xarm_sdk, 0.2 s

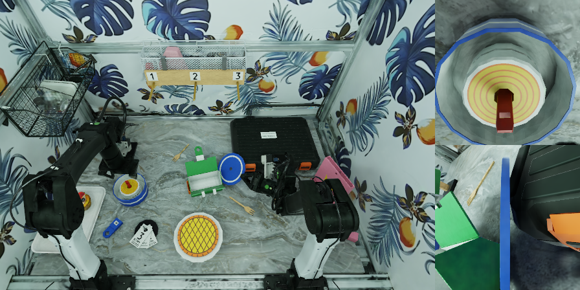R 376 -170 68, 60 73 -33, 29 -59 -76, 27. L 350 284 126, 0 -1 -100, -4 -100 1, 82. Camera -127 -58 898, 63 0 -78, -1 -100 0
right.set_servo_cartesian([375.9, -170.1, 67.8, -113.7, -34.1, -25.8])
right.set_gripper_position(246)
left.set_servo_cartesian([349.6, 284.2, 125.6, 179.7, -0.1, -2.3])
left.set_gripper_position(741)

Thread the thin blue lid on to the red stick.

right.set_servo_cartesian([390.1, -164.2, 68.2, -112.9, -34.5, -27.1])
right.set_gripper_position(254)
left.set_servo_cartesian([349.5, 284.3, 125.7, 179.6, 0.0, -2.3])
left.set_gripper_position(744)
